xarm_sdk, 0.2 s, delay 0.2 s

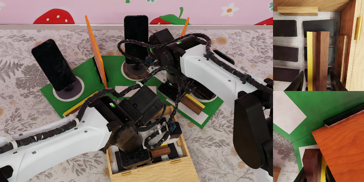R 445 -116 44, 20 -15 -97, 72 -64 25, 32. L 250 -2 73, 7 -26 -96, -97 -23 -1, 48. Camera 6 7 759, 53 0 -85, 0 -100 0
right.set_servo_cartesian([445.3, -116.3, 44.4, 165.4, -1.0, 48.7])
right.set_gripper_position(282)
left.set_servo_cartesian([250.4, -1.7, 73.3, -179.7, -15.4, -76.7])
left.set_gripper_position(428)

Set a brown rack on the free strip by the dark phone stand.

right.set_servo_cartesian([442.8, -115.4, 23.1, 166.1, 1.7, 48.2])
right.set_gripper_position(186)
left.set_servo_cartesian([250.8, -3.1, 67.5, -180.1, -14.8, -76.6])
left.set_gripper_position(432)
